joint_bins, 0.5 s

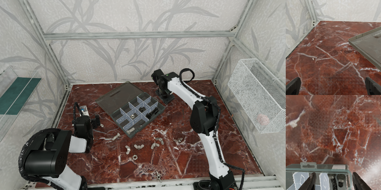R joints 26 134 126 -68 17 80, 480 -128 97, 32 -16 -93, -80 -57 -18, 53. L joints -3 92 21 50 -18 -2, 384 342 81, 90 27 -35, 27 -96 -7, 93. Camera -120 36 816, 67 -3 -74, -5 -100 0

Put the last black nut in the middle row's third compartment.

104 129 119 132 124 96 161 128 128 128 128 128 128 255
